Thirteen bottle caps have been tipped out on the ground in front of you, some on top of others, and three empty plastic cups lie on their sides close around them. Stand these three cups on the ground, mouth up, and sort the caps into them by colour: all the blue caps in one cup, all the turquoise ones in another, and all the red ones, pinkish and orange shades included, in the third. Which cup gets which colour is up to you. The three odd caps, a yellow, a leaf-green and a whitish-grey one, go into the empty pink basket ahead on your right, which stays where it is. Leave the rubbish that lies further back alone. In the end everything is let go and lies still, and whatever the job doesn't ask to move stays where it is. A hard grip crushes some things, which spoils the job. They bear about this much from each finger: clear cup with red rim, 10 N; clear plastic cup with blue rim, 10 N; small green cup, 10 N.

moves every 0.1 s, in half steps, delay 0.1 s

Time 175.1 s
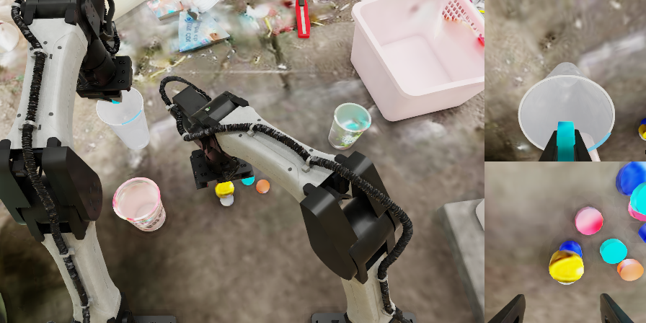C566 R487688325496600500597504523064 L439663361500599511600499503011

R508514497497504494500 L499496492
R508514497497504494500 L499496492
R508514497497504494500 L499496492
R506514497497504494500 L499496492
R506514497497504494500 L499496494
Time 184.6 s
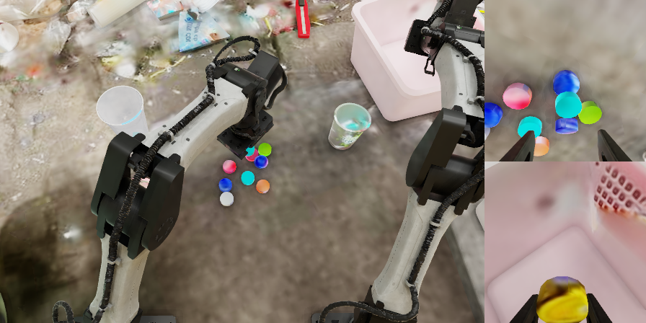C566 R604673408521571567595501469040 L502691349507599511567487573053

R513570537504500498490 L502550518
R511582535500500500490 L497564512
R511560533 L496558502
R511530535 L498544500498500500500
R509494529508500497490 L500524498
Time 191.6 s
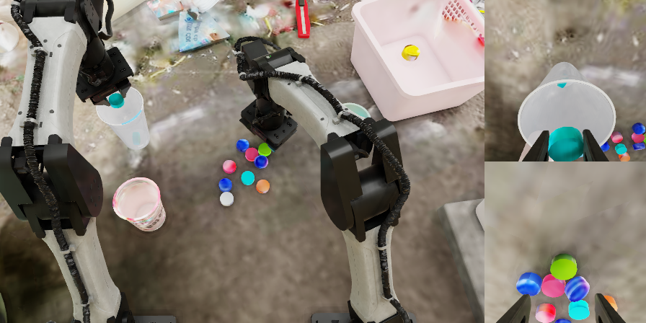C566 R512692351497600500569502428055 L437664361500600509584495554029

R497556512506498501500 L502546516508500499490
R496560518508498503500 L504544526514500499490
R496550520508498503500 L501530528516500500490
R494538518508498503500 L502518526516500502490
R494520520510498503500 L502500526516500502490
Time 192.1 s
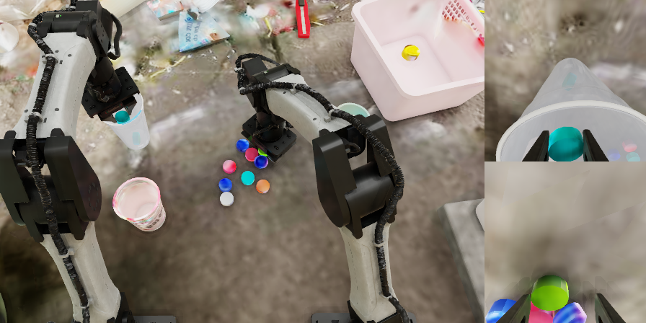C566 R513703349499600497569498428055 L437676358500600504584498554029

R496508518510498503500 L502490522514500501490
R496504516508498503466 L502486520512500499514
R496504516508498503466 L500486518512500499509
R499504512506498501482 L500486518512500501505
R499504510506498501493 L500486518512498501500
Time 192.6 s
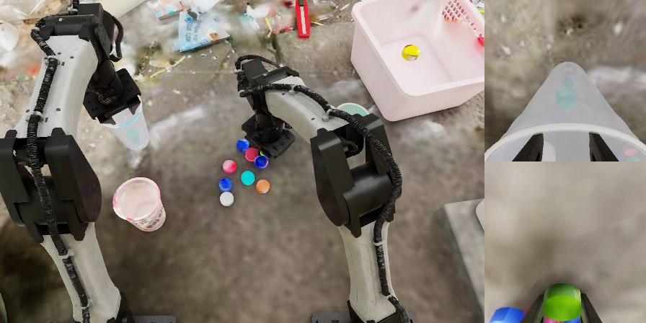C566 R513704350498600498569500428028 L437677359500600505584498554038

R499504510506498501493 L500486516510498501500
R499504510506498501493 L500486516510498501500
R499504510 L500486518510500499500
R506470499500498498490 L502454504506498501500
R513436489497498494490 L503422490502498500500
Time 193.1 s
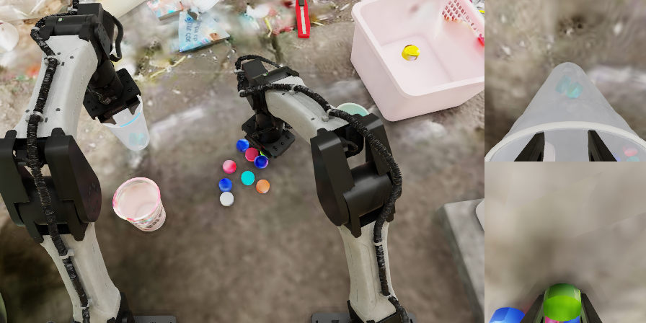C566 R513704350498600498569500428028 L437676359500600505584497554037

R523384492503492490490 L507372489514496499500
R530336503511486487490 L511344487524494500500
R539302514521480486490 L559394467514494499500
R551282517528478485490 L605446456500492498500
R560278522532476485490 L642508445490494497505
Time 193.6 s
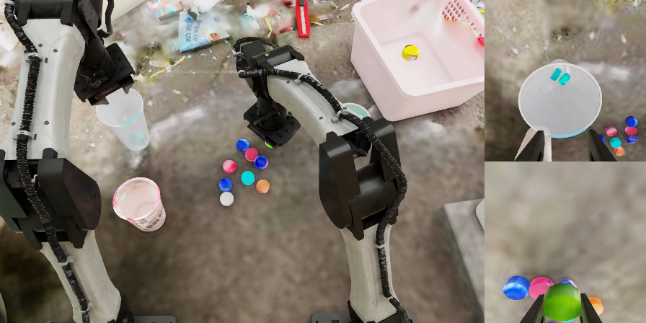C566 R516684351505600502573498432028 L445654357501599516585491552037

R566286524532476485490 L648552446484492498505
R582304542542476486490 L638566445486488499506
R601318556549478487490 L634554460500486498500
R632362565548478484490 L636544467508486497505
R649382576550478483490 L642540469511486495500
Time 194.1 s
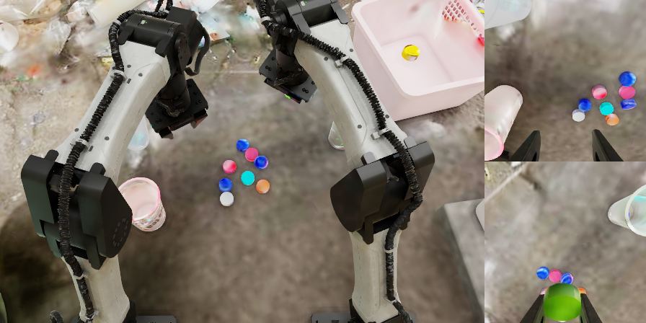C566 R528654361509597524581507442028 L476668341500600500588500548045

R659404583546476480490 L644542469511488495505
R658422593542476478490 L646548470509488493500
R653434601542474478490 L639562475507490493505
R651438607544474476490 L632578480505492494500
R650442615546474476490 L593602495500492498500
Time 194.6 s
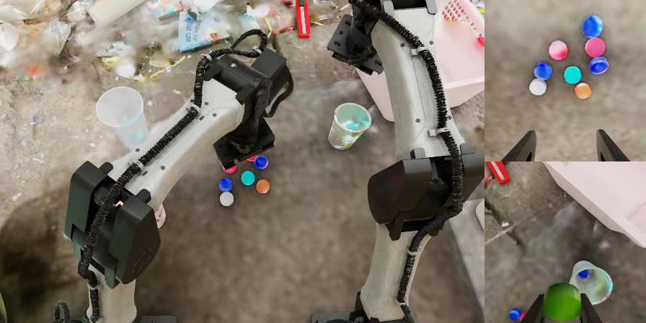C566 R556647373515591538586507449028 L502673331503600504589496544052

R647448618546474478490 L558614505498492498500
R643462622546472478490 L523602512498492500500
R643466626550472479490 L510582517500490500500
R635484621548472478490 L508554517500492498500
R629502621546474478490 L507540515500492500500
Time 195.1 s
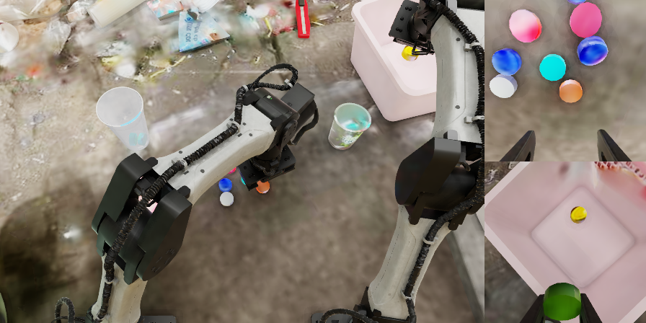C566 R590650390522582554591503458028 L510689328502600501590498543053

R598532612542476480490 L507530513500492500500
R568556605536478483490 L505530513500492500500
R540560588531480487490 L503530512498492502500
R526548581531484489490 L503530510498492502500
R518526564527488492490 L503528510498492502500
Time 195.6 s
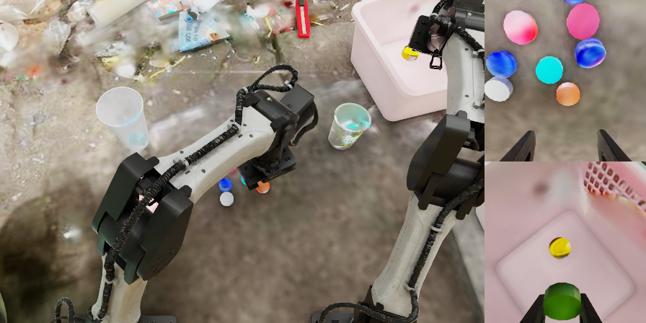C566 R602671401521578559594500466028 L511689328502600502590497544053

R517506556525490494490 L503528510498492502500
R516480548525492494490 L503528510498494502500
R513468537523494494490 L503528510498494502500
R513458533523494494490 L503528510498494502500
R511458531520494496490 L503528510498494502500
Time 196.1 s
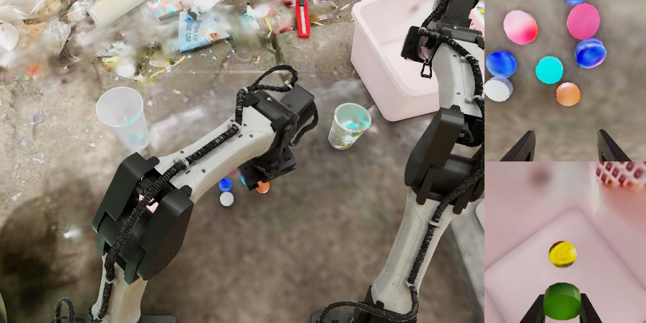C566 R603677404521576561594500467028 L511689328502600502590497544053

R511462529518494496490 L503528510498494502500
R511462527518494496490 L503524510500494500500
R511462527518494496490 L503512510
R511462527518494496490 L501502508
R511462527518494496490 L497500506
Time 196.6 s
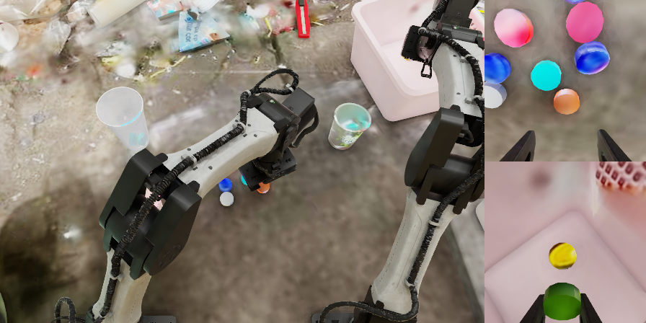C566 R603677404521576561594500467028 L511693329502600501589498545053

R511462527518494496490 L496500504
R512464525518496496490 L496500502
R512466521516498498490
R511474515512498497490
R507480511508500499490 L496500502
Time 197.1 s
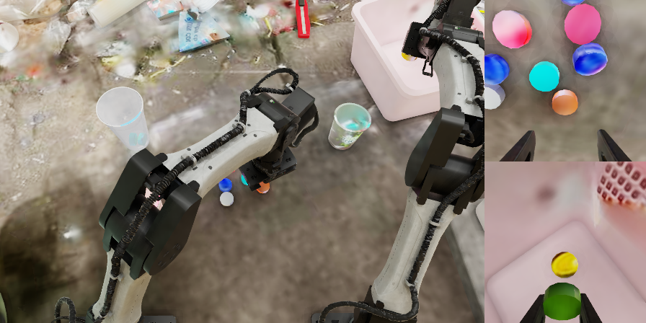C566 R603675407520573566595501469028 L512693329502600502589498545053

R507482509506500499490
R507482507506500499490
R505482507506500499490
R505482507506500499490
R507482507506500499490
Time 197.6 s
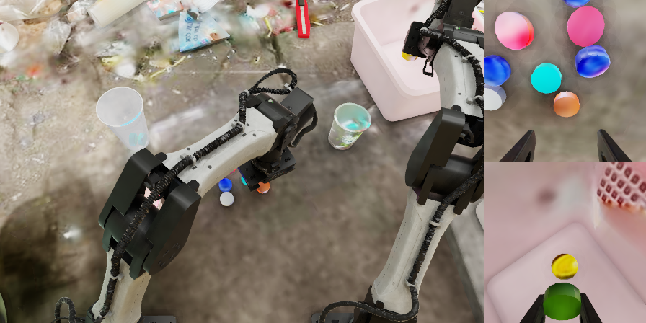C566 R603675407520572566595501470028 L511693329502600501589498546053

R507482507506500499490
R507482507506500499490
R507482507506500499490
R507482507506500499490
R505482507506500499490
R503484506
R501486506
R502486504
R500488504
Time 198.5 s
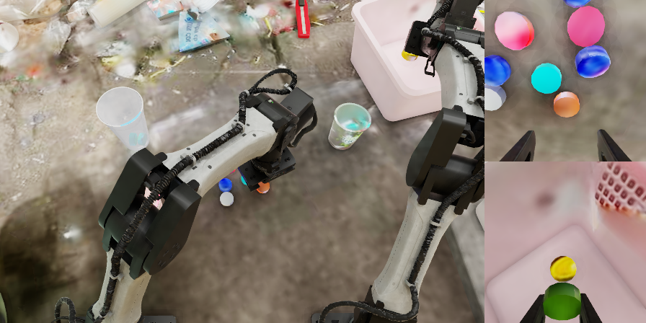C566 R604674407520571567595501470028 L511693329502600501589498546053

R500488504
R504512518504500498490 L505518507
R509536533506502499490 L509538511504500496500
R510562539 L507554509
R509584535500500500490 L504566504500500500500
R507570529 L504558504
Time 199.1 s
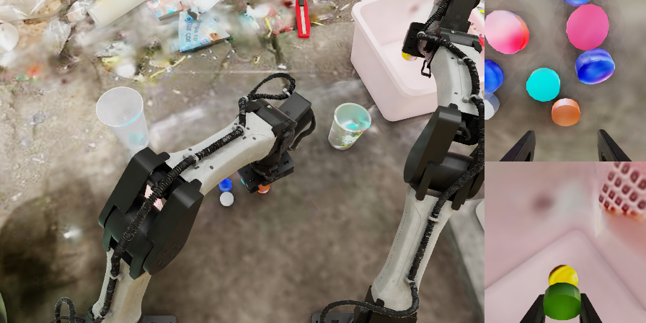C566 R605683412520571568595501470028 L511698329503600502589497546053

R507540531 L504552504
R506504527 L500544500498500504500
R504484518506502499490 L498532500
R501484510504500498514 L500526500496500504468
R500494504502500500512 L498522500496500504468
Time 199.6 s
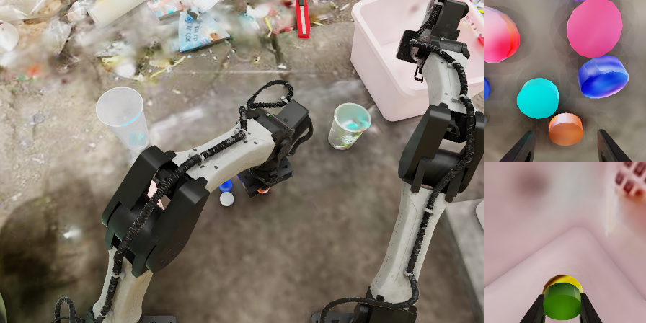C566 R607688416521570568595501470031 L511702330503600503589496546038

R498502502500500500508 L498522500496500504483
L498522500
L498522498
L498522498
R492478483496502502500 L491492491493502507500
R487452467494502501500 L484462482489504511500
R478410440490500503500 L466420479491512509500
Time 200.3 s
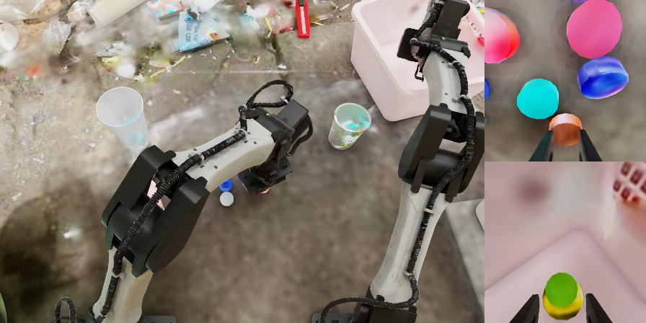C566 R607688415520570568595501470040 L511702329503600503589496546022

R468368413488498503500 L450382479493522505500
R463318404488490499500 L412376474498530504500
R461292404488482497500 L386378469500536500500
R439308404488476495500 L364398455498540502500
R419338402484474495500 L349424439491542509500
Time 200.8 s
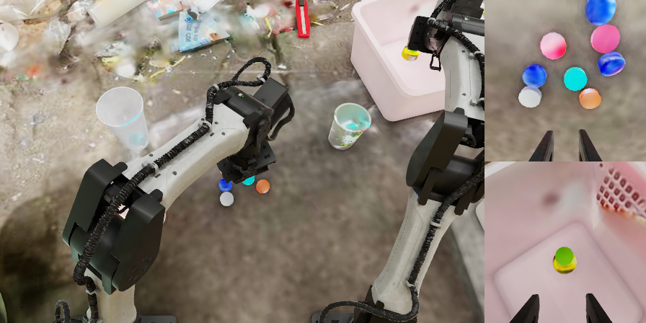C566 R602666405518574565597499474040 L499683328504600504592495538022

R383392395474474498500 L350436434487544511500
R355422398468472499500 L354438434487546509500
R330462406466470499505 L357434436489546507500
R328488409466470497505 L361432437489546505500
R342514403468472497500 L373446446493542505500
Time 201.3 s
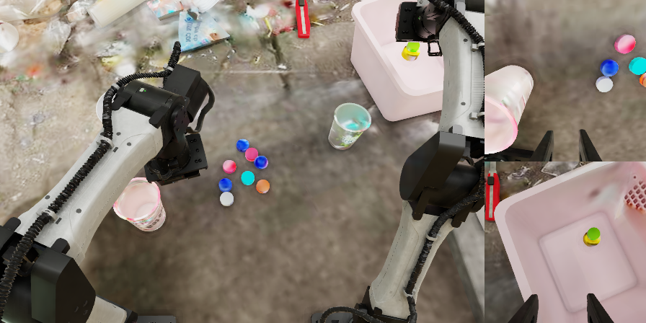C566 R576650392506582557600497495044 L466668321502600504598497522022

R357534398468476495500 L384462453496538504500
R365546395469478493500 L417504464496532504500
R365544397471478491500 L448538475496528504500
R365538399473478491505 L480552480494522501500
R367534399474480494505 L495544493498516500500
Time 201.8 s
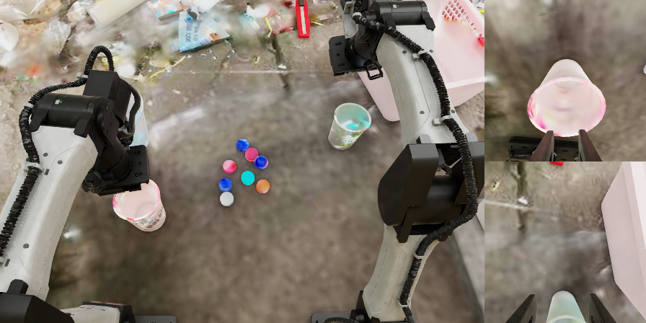C566 R545663376496592540598497518046 L449669313501600499599500511022

R373536398474482494500 L499520506504510500500
R375538394473482491500 L501504508506508501500
R377538394473482491500 L501496506506506501500
R377540394473480491500 L502496504504506500500
R391558403471480491505 L502496504504506500500
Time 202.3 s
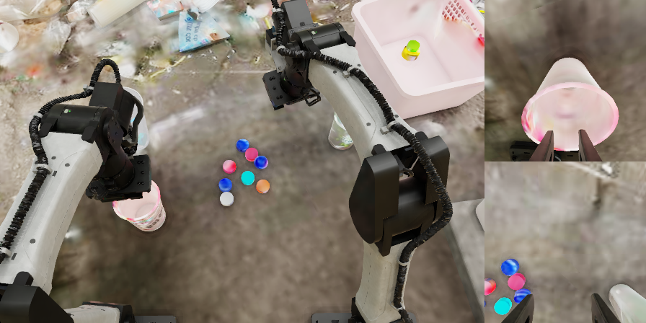C566 R514671362489596528593499538049 L449672313501600499600499510021

R402578412469482489505 L502496504504506500500
R438600434469486487500 L502496504504506500500
R465608450471488487500 L502496502504506500500
R493588463479496490500 L502496502504506500500
R505570468483498492500 L500496502502506500500
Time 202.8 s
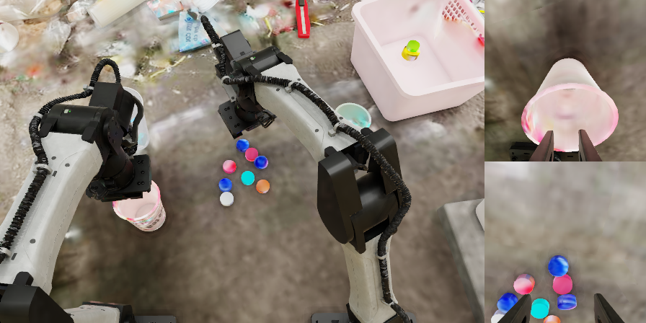C566 R499685355491598516587500549053 L449672313501600500600499509021

R509544471489500493500 L500494502502506500500
R506528474490500495500 L502494502502506500500
R509520473490500495500 L502496502502506500500
R511516471489500493500 L502496502
R511518469489500493500 L500494502
